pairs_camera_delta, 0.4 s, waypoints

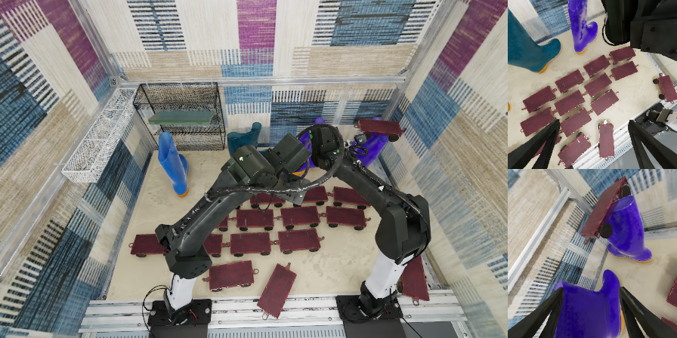R 319 -106 850, 59 -37 71, 40 91 15, 75. L 89 46 645, 34 16 93, 86 34 -37, 92. Camera 879, -2 -63 -78

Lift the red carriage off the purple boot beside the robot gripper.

R: position x=+36 y=-7 z=-20 rotation rx=+6.9 ry=+14.4 rz=+12.9 grip=-1 | L: position x=+1 y=-6 z=-2 rotation rx=+1.4 ry=-0.5 rz=-1.4 grip=+1
